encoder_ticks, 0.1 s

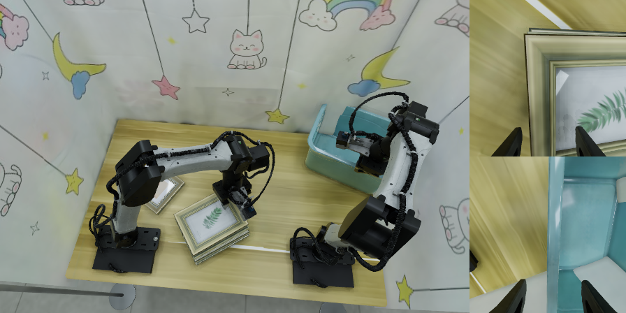R joints -27 79 77 -82 -11 -95, 231 -391 206, 18 11 -98, 92 -37 13, 54. L joints -63 115 90 -74 15 84, 117 -15 93, -30 1 -95, -53 83 17, 49. Camera -162 -40 955, 46 3 -89, 7 -100 1
1744,2941,2927,1116,1929,970,54,1331,3351,3076,1201,2219,3007,49

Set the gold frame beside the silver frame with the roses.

1744,2941,2927,1116,1929,970,54,1329,3363,3042,1263,2212,3003,50
